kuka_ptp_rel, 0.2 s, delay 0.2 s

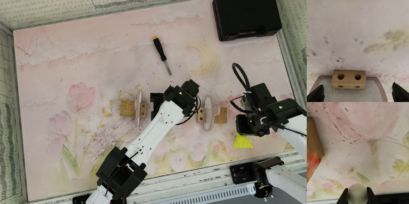R joints 8 76 47 -68 -6 20, 166 -267 60, -17 7 -98, -22 -97 -3, 24. L joints -50 130 109 -83 -18 47, 287 45 47, 7 37 -93, -99 17 -1, 89. Camera 216 59 832, 14 -3 -99, -19 -98 0

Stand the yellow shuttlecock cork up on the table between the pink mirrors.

R: PTP_REL {A1 10.51, A2 -3.90, A3 2.16, A4 -0.64, A5 5.35, A6 8.56}
R: GRIP(20.9)
L: PTP_REL {A1 -0.44, A2 -6.49, A3 -4.21, A4 0.55, A5 3.56, A6 -6.32}
L: GRIP(90.4)
